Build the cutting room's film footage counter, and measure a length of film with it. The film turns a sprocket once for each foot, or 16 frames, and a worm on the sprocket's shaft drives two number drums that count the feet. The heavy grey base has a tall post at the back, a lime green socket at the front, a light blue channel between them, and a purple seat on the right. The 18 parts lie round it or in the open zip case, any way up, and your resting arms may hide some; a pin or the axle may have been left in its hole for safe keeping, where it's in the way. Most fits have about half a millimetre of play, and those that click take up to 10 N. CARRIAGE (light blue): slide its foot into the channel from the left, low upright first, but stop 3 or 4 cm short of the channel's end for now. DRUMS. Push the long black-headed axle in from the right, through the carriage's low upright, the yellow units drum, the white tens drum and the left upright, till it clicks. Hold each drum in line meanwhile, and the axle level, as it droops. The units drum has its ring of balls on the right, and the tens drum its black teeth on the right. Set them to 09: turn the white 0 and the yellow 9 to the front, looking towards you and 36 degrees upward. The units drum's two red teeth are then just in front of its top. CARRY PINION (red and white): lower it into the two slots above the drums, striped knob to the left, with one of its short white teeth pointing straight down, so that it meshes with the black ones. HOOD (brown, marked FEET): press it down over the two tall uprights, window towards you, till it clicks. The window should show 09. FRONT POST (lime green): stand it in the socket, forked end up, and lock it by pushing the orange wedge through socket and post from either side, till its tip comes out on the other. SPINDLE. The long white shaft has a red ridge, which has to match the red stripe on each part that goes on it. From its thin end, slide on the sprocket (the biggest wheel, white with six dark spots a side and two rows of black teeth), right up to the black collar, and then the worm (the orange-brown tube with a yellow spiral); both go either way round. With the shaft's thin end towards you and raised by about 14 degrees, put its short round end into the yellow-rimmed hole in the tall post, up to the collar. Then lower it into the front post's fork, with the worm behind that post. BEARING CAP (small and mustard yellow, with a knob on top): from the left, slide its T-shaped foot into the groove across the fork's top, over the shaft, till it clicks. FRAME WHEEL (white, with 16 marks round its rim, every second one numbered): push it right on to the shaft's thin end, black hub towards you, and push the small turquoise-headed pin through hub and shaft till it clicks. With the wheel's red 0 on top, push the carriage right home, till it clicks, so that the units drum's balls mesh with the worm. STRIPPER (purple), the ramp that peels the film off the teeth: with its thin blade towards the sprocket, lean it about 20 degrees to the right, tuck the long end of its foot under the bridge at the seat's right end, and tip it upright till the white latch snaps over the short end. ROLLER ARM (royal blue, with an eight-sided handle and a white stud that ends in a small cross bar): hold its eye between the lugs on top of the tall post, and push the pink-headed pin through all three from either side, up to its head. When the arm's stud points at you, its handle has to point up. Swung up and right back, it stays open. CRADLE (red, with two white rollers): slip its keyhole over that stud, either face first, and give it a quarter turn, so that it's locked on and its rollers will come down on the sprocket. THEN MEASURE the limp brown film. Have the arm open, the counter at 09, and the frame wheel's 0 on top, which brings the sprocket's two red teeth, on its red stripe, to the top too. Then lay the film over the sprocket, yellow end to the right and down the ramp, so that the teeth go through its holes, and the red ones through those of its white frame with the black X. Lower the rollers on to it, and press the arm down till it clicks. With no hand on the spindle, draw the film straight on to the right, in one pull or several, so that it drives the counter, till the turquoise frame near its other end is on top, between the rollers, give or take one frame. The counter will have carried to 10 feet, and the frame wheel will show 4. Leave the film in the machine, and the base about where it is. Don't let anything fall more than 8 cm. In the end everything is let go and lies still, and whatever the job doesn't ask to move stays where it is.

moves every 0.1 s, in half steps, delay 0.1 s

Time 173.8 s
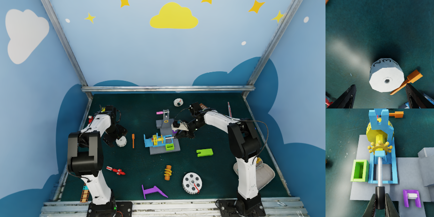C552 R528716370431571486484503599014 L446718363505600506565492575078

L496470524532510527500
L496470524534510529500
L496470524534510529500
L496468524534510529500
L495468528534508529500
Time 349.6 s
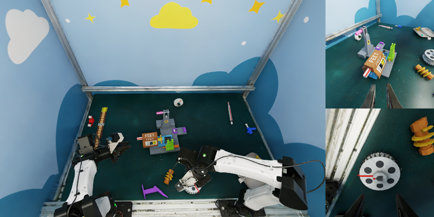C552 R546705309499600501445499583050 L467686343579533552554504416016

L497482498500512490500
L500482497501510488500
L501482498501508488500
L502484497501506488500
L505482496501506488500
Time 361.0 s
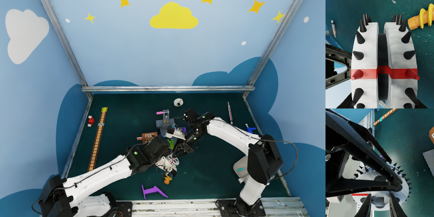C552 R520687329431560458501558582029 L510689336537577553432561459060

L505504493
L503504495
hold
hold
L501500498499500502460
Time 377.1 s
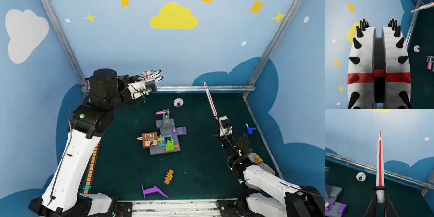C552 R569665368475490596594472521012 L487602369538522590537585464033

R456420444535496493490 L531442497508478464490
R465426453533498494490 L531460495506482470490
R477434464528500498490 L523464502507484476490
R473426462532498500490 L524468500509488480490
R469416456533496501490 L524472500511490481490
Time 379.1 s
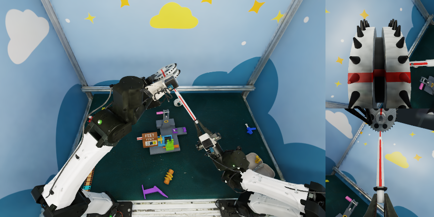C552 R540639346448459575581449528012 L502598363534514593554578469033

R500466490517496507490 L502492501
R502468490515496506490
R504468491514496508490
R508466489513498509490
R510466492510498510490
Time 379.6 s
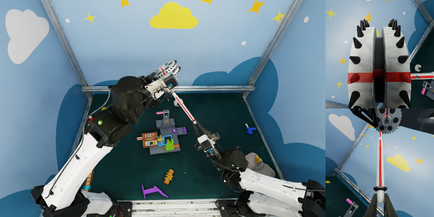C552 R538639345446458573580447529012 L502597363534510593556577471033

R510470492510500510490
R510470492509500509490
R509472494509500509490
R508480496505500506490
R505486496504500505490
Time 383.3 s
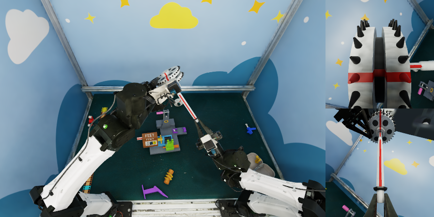C552 R539635344448452571582450527012 L505602361536511593555578470033

L503506495
L502504497500496497490
hold
L497496500
L496498502
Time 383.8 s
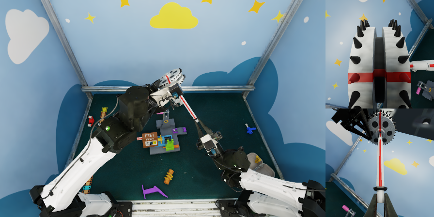C552 R539635344448452571582450527012 L506603361535511593555578470033

L497496500
hold
hold
hold
hold
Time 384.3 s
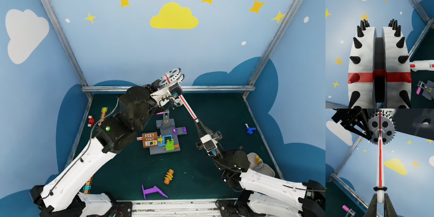C552 R539635344448452571582450527012 L505603361534510593556577471033

hold
hold
L503500500
L506502499
L508506496
L510512497
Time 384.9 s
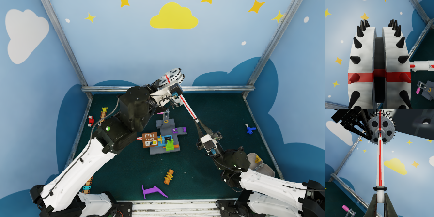C552 R539635344448452571582450527012 L506603360534510593557577471033

L511516498
L512522496
L512524496
L510524497
L508522496
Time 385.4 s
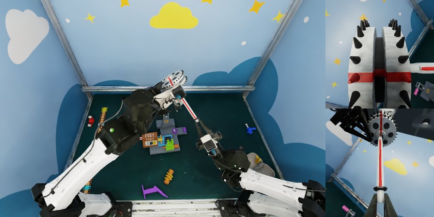C552 R539634344448452571582450527012 L509605360534510593556577471033

L506520495
L505518493
L503514495
L502512497
L501508498
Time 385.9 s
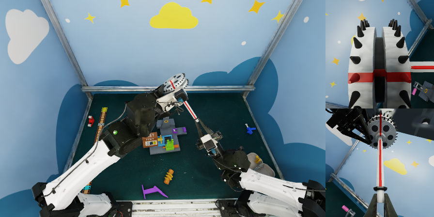C552 R540634345448452571582450527012 L510607359534510594557577471033

L500508497
L501508498
L501508498
L501508498
L498504499
hold
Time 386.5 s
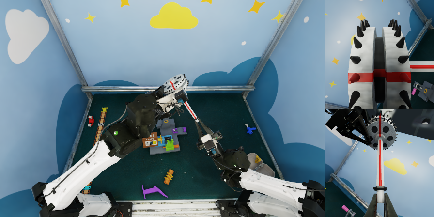C552 R540634345448452571582450527012 L510608359534510593556577471033

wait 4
L503504500499502502490
L506506499
L506506499
L506506499
L506504499
L506504499
L504504501
L504504501
L504504501
L504504501
L503502500
hold
hold
hold
L503504500
L506508499
L507512497
L508512499500498500490
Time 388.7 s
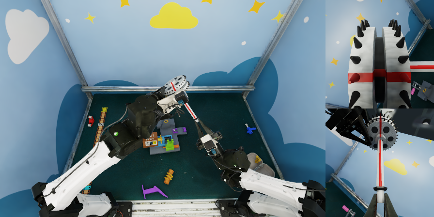C552 R539634344448452570582450527012 L511610358535511593555578470033

L507510497
L504508498
L501504498
hold
L492492501
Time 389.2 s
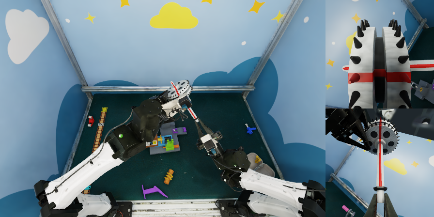C552 R540635345448452571582450527012 L513613357536512593554578469033

L492490501
L492490501
L492492501
L494494501
L494496501
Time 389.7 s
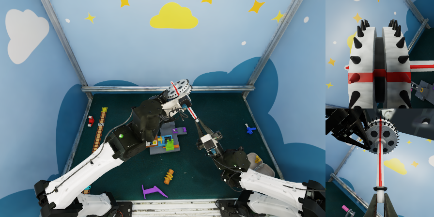C552 R540635345448452571582450527012 L513612357535511593556578470033

L496496499
L496498499
hold
hold
hold
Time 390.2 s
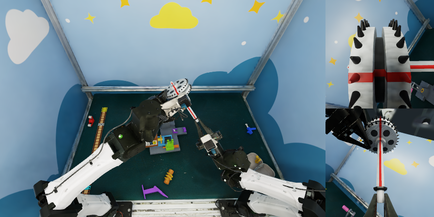C552 R539634344448452571582450527012 L512612357534510593556577471033

hold
L500496500500500500514
L499492502501500498506
L504500498501500498505
L512512494
L519522491
L522530489
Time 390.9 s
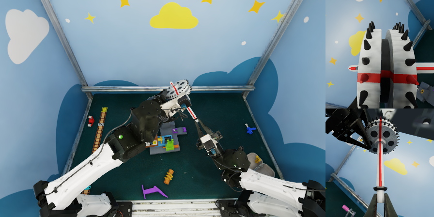C552 R539635344447453571582449527012 L513612357534509593558577472039

L524536490
L522536493
L520534492
L519532494
L520534492
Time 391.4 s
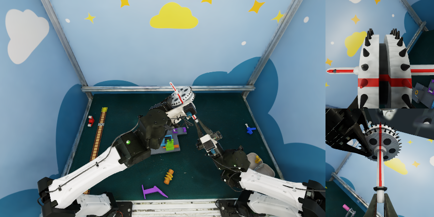C552 R539635345447453571582449527012 L518618354536509593557577471039

L520536492
R503496500 L522540493
R501496498 L522542493
L523544494498496503500
L525546496497496505500
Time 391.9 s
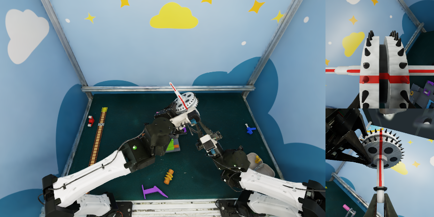C552 R539635344447453571582449527012 L522623351536507593559576472039

R503496500 L527548497498496506500
R503498500 L527550497497496508500
L523546499497496508500
L519542501496496509500
L515538503496496509500
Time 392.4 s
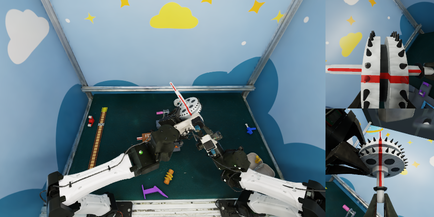C552 R539635344447453570582449527012 L526627349536506593560575472039

L515540503496496512500
L518546503495498514500
L519548501495498514500
L516546502495498514500
L513542502495498514500
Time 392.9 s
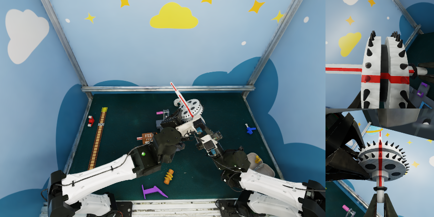C552 R539635344447452570582449527012 L527629348536506593560575472039

L509536504495498514500
L508534506495498514500
L508534506495498514500
L508534506495496514500
L507532505495498514500
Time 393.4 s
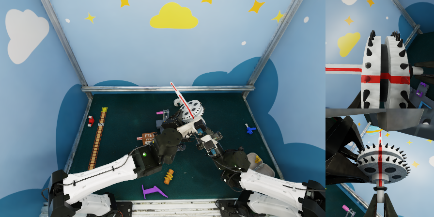C552 R539635344448452571582449527012 L528630348536507593559575471039

L502526504495498511500
L498516503497498508500
L499510502
L501508498
L503506500
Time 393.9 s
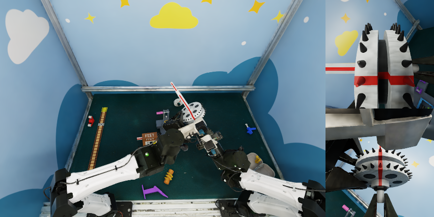C552 R540635344448452571582449527012 L528633349534510593557577471039

L503504500
hold
hold
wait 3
L496502502499498502507
L490506503499494502507
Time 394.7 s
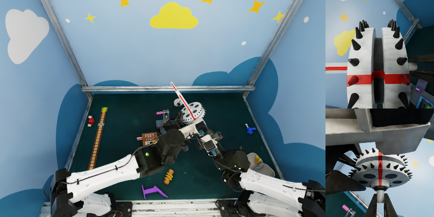C552 R540635344448452571582449527012 L528634349534511593556578471041

L482504480499494502505
L472500456499494502500
L466496434
L458484424
R498508506498502496490 L465484429501500496500
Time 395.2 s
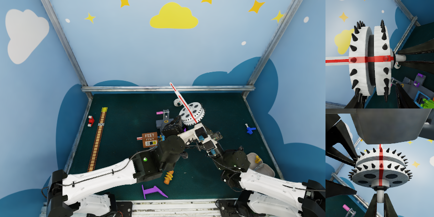C552 R539635344447453570582449527011 L526634340534512593554579470046

R494518508493502493490 L468486441501500496500
R506500519493506493490 L473500466497498498500
R521480529493512493490 L474510484496494499500
R539448535497516498490 L478518497490490498514
R553418532504520505490 L480520498486490495514
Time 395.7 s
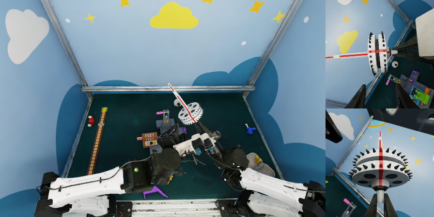C552 R541637348448459575580446526011 L523634333535513593555578469052

R556408528507518507490 L482516495486490492507
R550416523507516507490 L484524491480488486500
R544426521505516506490 L486532488474486482500
R526450511504508505490 L487554484466484479500
R515468503 L487570481463482476500
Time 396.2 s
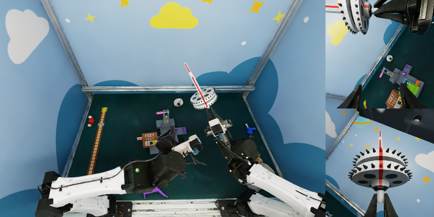C552 R550622354459453578585449513011 L522641331531524592560570461059

R508480499 L487554484471484482500
R505482496 L488558482471484482500
R506478495 L489564480469486481500
R506478495 L493568478468486480500
R506480495 L494580477467488481500
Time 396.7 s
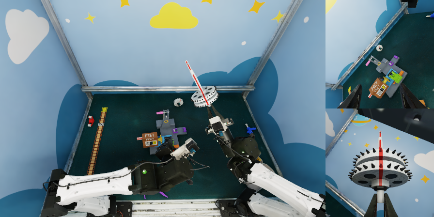C552 R551621354460453579585449513011 L521654328526539588570556455059

R505488496 L496592475467488484500
R503496500 L495602472466488486500
L496574478475492490500
L497570480474490489500
L497574480472490488500
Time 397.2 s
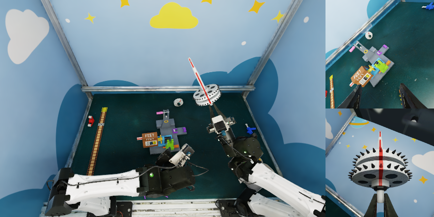C552 R551620354461452578586450512011 L521670324524552582576542451059

L496590478469488488500
L494574484476492493500
L497572483475490490500
L501572481475490487500
L501586478470490486500
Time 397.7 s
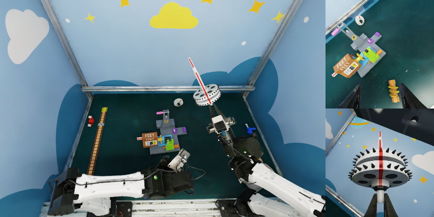C552 R551620354461452578586450512011 L520685320523564573581530449059

L500568483475492490500
L499566484476490488500
L499568487475488487500
L493584485473486490500
L494562491479490492500
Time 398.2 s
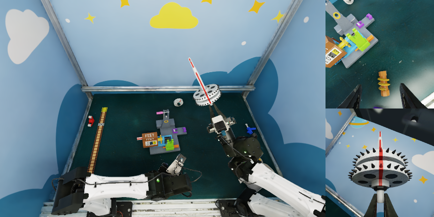C552 R551620354461452578586450512011 L519700316522575563584519449059

L496552492479490492500
L497544493480490491500
L495548494480490493500
L491546491482492497500
L492538494485492497500
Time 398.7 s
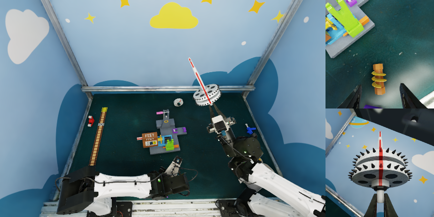C552 R551620354461452578586450512011 L518710314521582554587510451059

L492530497488492496500
L491526499490494498500
L490524500490494500500
L488522499490494500500
L490520500492494501500
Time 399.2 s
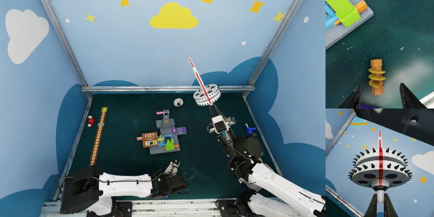C552 R551620354461452578586450512011 L518714313521585548588505453059

L488520504490492500500
L487518505490492500500
L488514506493492500500
L490510503494496501500
L492508501
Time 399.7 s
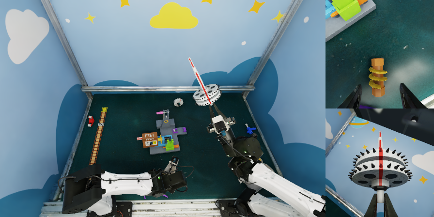C552 R551620354461452578586450512011 L517716314520587545590502455059

L490506503
L490506503
L492504501
L494504501
L496502502
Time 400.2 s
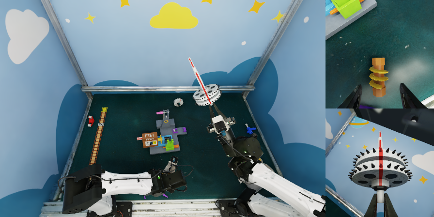C552 R551620354461452578586450512011 L516717314520588544590502456059

hold
hold
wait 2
L508508506504500498500
L517516514507500493500
L519524518507502493500
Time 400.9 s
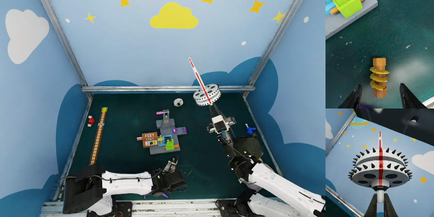C552 R551620354461452578586450512011 L516719314520588544590502456059

L519524521509502491500
L519510518507502493500
L517506517506502495500
L516506519508502496500
L512510518507502497500
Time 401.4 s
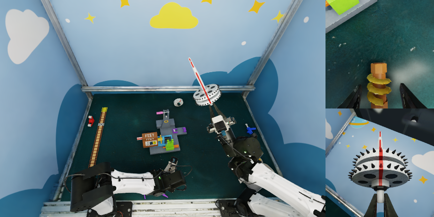C552 R551620354461452578586450512011 L517723316521587545590501457059

L508512516
L505510513504502501500
L505508513
L504510512503500502500
L503506510
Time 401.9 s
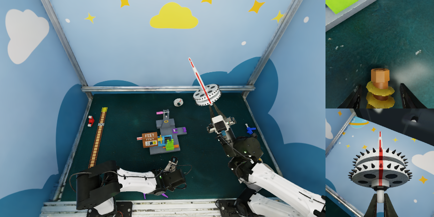C552 R551620354461452578586450512011 L517727318520587546591502458059

L505502506
L507494507
L507494507
L507494507
L508494506
L505494506
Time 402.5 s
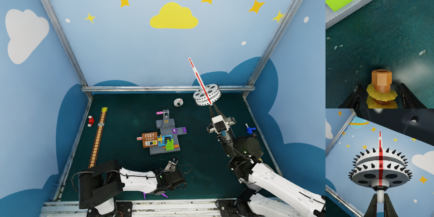C552 R551620354461452578586450512011 L517728318519587546590502457059

L505494506
L504494505
L505494503
L503496502
L503496502
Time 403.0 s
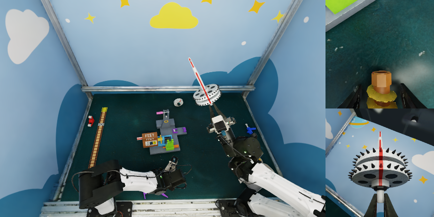C552 R551620354461452578586450512011 L517727319519586547590503457059

L504496501
L504496501
L503498500
hold
L500500500500500500460
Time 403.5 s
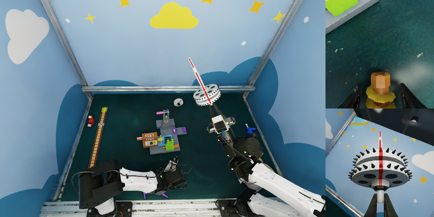C552 R551620354461452578586450512011 L518727319520586547590503457059

L500500500500500500460
L500500500500500500460
L500500500500500500464
L500500500500500500464
L500500500500500500464
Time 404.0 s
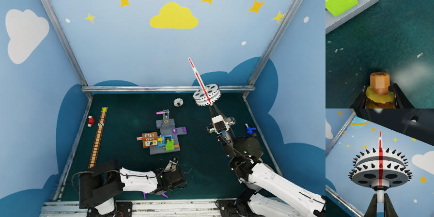C552 R551620354461452578586450512011 L518727319520586547590503457038

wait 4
R487514501492492494490 L492488497498502503490
R476528503482484490490 L485476494497502508490
R470540504476474488490 L486458500501504508490
R468544500475468487490 L489442505509506509490
R467554499472466488490 L489430512518514513490
R461562500469462488490 L484428516528522520490
